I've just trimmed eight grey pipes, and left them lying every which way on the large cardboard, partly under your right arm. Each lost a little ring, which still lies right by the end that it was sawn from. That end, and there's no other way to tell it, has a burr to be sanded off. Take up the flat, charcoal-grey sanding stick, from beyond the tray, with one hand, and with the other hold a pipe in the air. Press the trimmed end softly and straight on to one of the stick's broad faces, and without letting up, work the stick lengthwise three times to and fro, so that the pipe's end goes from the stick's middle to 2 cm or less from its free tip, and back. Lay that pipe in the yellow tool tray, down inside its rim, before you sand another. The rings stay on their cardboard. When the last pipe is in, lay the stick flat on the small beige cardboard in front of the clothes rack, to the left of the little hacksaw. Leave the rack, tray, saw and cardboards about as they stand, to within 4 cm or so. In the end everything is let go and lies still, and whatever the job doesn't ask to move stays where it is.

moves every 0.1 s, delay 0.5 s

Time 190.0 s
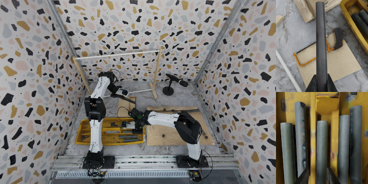C550 R496713332466594495490502600028 L472688387555583492461517409014

R526478518506505504505
R528477519507505504505
R536477522507506504500
R528477521507505503500
R528478520507505503500
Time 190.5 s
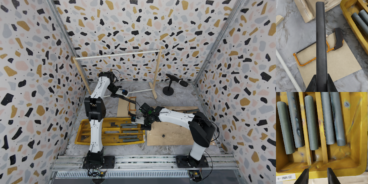C550 R512707337465594498504503600028 L472688387555583492461517409014

R530481519507504503500
R538482519507506502500
R530482518507505502500
R529481518507504502500
R532483518507504502500
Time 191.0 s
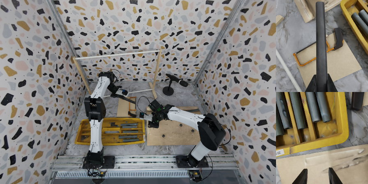C550 R525705341465594502514503599032 L472688387555583492461517409014

R539484519507505502500
R532484517507504501500
R530484517507503501506
R532486517507503501506
R540487518506505501500
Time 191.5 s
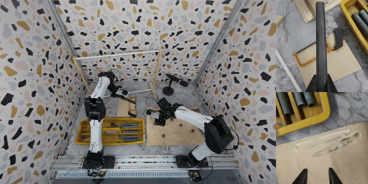C550 R538704345465593505523503597032 L472688387555583492461517409014

R533486516507504500500
R531486516507503500500
R533486516507503500500
R540488517507504500500
R533488515507504500500
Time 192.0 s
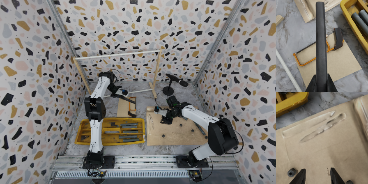C550 R552704350465593509533503594038 L472688387555583492461517409014

R532489514506503499500
R534490515506503499500
R541490518505504499500
R534490517505503499500
R533491518505503498506
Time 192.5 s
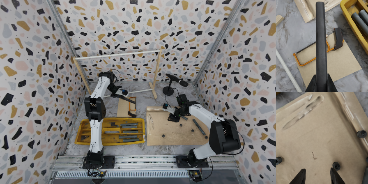C550 R567703354466593513543503590038 L472688387555583492461517409014

R534489520506503498506
R537488522507504498500
R534488521506504498500
R528488519506502498500
R524488518506501498500
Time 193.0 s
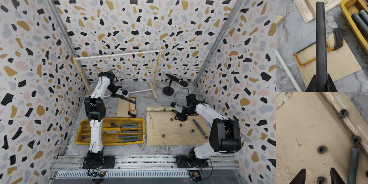C550 R580705357467593516551504586039 L472688387555583492461517409014

R523488517506501498500
R522488515506501498500
R518488514505500498500
R516488514505500497500
R513488513505499497500
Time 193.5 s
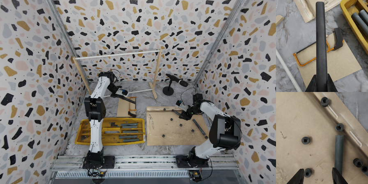C550 R591705361468593519557503582043 L472688387555583492461517409014

R513488512505500497500
R515488512505500497500
R516488513505501497500
R515488513505500497500
R512487512505500497500
